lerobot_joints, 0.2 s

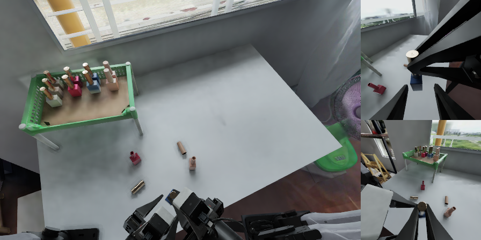R joints 100 60 32 -1 53 23, 79 -6 195, 69 66 -31, 69 -72 2, 14. L joints -107 68 26 3 -60 -30, 64 11 142, 71 -63 -31, -68 -72 -9, 53. Camera 32 -2 622, 48 -6 -87, -7 -100 3
{"right_j1.pos": 99.5, "right_j2.pos": 59.5, "right_j3.pos": 31.7, "right_j4.pos": -1.0, "right_j5.pos": 52.6, "right_j6.pos": 22.7, "right_grip.pos": 15, "left_j1.pos": -107.3, "left_j2.pos": 67.9, "left_j3.pos": 25.9, "left_j4.pos": 2.8, "left_j5.pos": -59.6, "left_j6.pos": -30.5, "left_grip.pos": 58}

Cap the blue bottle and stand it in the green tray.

{"right_j1.pos": 98.7, "right_j2.pos": 60.7, "right_j3.pos": 33.2, "right_j4.pos": -1.1, "right_j5.pos": 51.9, "right_j6.pos": 23.0, "right_grip.pos": 0, "left_j1.pos": -115.7, "left_j2.pos": 64.5, "left_j3.pos": 30.1, "left_j4.pos": -19.1, "left_j5.pos": -66.8, "left_j6.pos": -46.9, "left_grip.pos": 59}
